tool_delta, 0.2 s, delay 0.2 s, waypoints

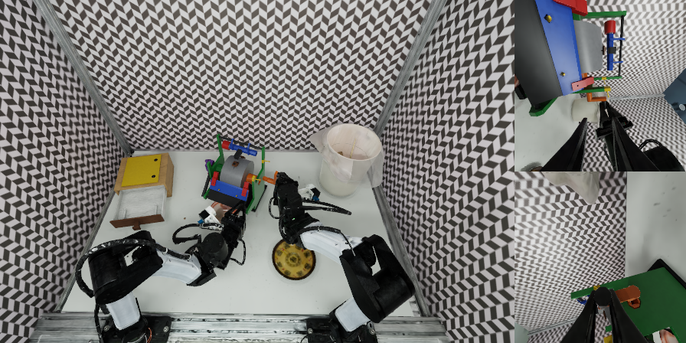R 79 687 533, -4 21 98, -13 97 -21, 17. L -58 705 427, 33 -5 94, 3 -100 -6, 34. Camera 887, -1 78 63, 100 1 0

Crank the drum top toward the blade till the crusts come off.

R501511503496501497483 L500500500500500501499
